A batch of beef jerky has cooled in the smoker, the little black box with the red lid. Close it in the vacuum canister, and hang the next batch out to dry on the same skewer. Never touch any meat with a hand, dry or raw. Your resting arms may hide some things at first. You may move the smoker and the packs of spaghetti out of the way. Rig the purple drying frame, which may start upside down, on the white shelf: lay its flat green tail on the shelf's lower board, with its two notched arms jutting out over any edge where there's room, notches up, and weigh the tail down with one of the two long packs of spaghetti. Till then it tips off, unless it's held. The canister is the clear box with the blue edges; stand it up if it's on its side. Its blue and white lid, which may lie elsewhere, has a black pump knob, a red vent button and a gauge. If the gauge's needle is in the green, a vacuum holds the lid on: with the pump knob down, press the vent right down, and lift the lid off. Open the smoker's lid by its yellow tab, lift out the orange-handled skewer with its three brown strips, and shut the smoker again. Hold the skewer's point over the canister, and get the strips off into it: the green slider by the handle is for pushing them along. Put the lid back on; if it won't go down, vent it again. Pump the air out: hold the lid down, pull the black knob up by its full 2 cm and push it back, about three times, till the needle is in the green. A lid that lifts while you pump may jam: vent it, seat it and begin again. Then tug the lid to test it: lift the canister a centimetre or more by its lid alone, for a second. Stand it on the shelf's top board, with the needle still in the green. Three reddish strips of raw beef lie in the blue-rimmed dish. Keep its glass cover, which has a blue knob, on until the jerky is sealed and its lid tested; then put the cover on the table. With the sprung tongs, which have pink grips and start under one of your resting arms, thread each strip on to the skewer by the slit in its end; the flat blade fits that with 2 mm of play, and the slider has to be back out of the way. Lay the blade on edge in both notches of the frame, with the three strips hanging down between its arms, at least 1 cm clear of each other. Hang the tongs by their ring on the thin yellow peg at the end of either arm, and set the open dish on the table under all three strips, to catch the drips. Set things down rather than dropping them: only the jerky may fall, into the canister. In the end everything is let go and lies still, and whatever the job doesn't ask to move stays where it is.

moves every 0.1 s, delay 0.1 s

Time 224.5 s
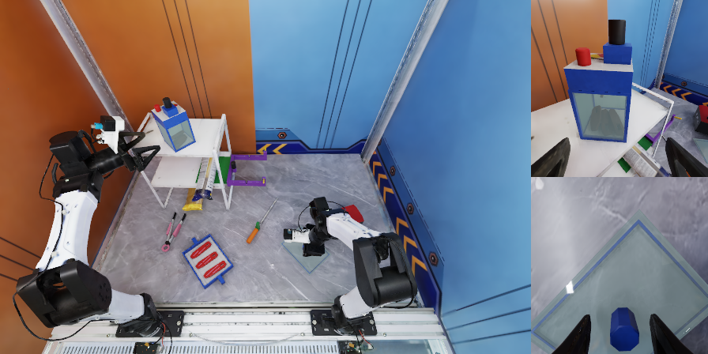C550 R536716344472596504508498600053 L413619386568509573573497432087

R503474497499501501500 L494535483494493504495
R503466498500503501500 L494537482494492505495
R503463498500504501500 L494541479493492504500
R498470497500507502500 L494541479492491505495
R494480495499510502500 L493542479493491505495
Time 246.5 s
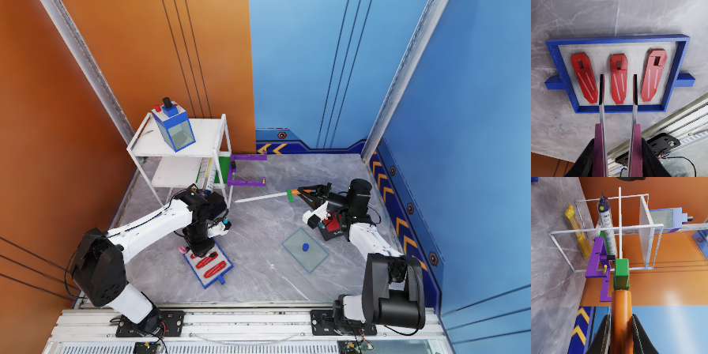C550 R526658370410506542498400509018 L442695332485598489562500421037

hold
R499498500
R499498499
R500498499
hold
L499504500
L499508499
L499511500
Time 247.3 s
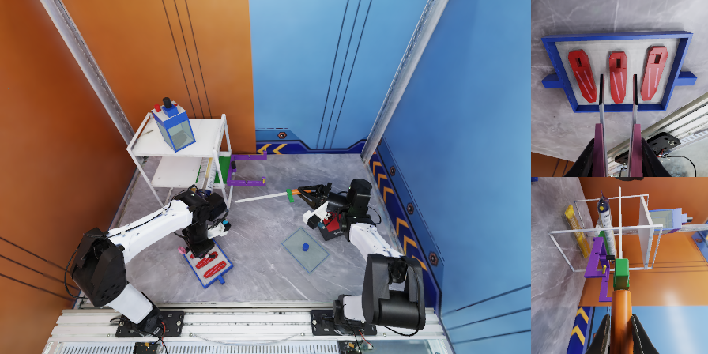C550 R526658370410506542497400508018 L441696331484598487562500421037

L502510503
L504509505503501499500
L504509505503501499500
L503508505
L503508504
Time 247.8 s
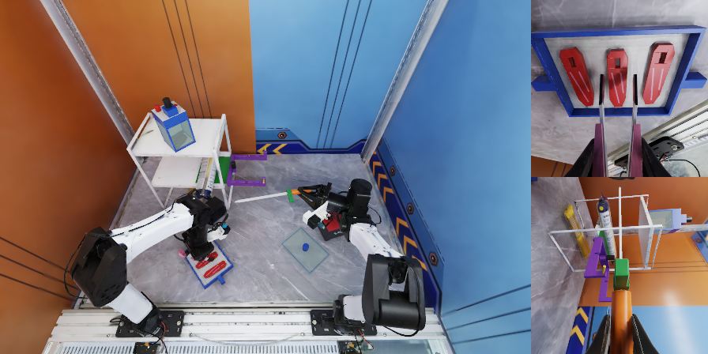C550 R526658370410506542497400508018 L440700330483598487562500421037

L504509505
L504508504
L504507504
L504505504
L503504503
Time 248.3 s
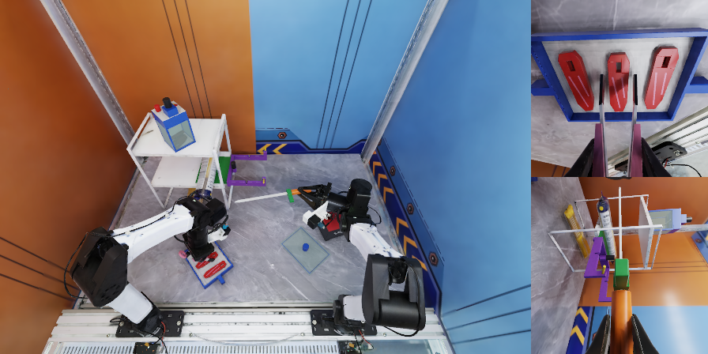C550 R526658370410506542497400508018 L440702331484598488562501421037

L503504503
L503503502
L502503502
L502502501
hold
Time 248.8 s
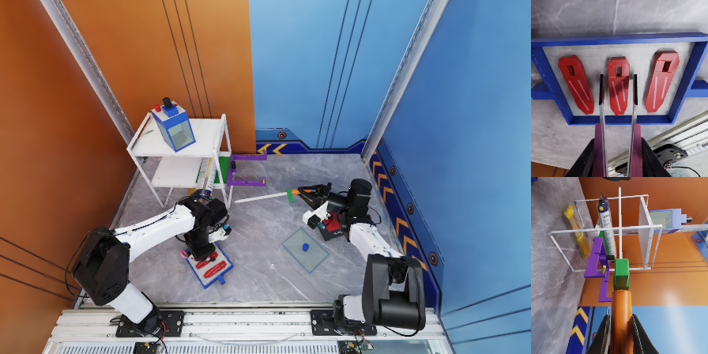C550 R526658370410506542497400508018 L441703331484598489562501421037

hold
hold
hold
L500500500500500500486
L500500500500500500486
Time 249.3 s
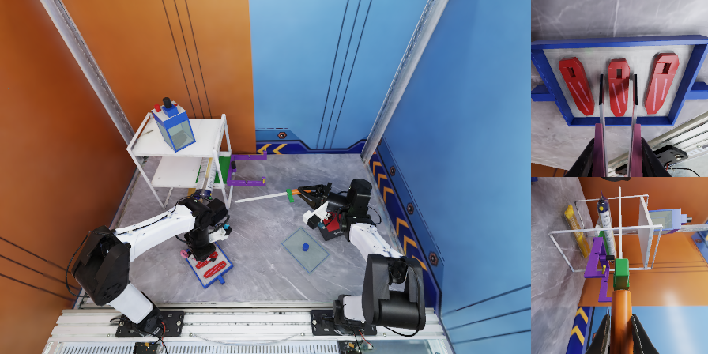C550 R526658370410506542497400508018 L441703331484598489562501421034

L500500500500500500491
L500500500500500500492
L500500500500500500492
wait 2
L500495500
L499490500
L498480499502500496490
L497469498505500493490
L497464498507500490490
